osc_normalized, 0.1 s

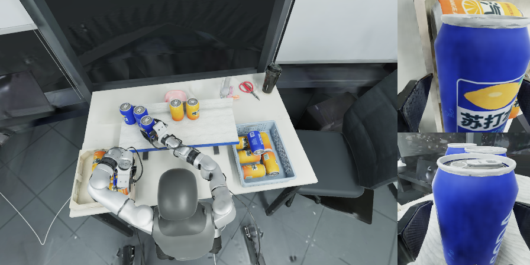R 443 148 211, 72 69 0, 69 -72 1, 79. L 251 288 99, -4 37 -93, -4 93 37, 80. Camera -177 -47 1070, 55 -3 -84, -9 -100 -2

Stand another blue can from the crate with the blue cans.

[-0.023, -0.017, 0.013, -0.001, 0.004, 0.007, -0.89, -0.004, 0.003, -0.009, 0.000, 0.000, 0.000, -0.67]
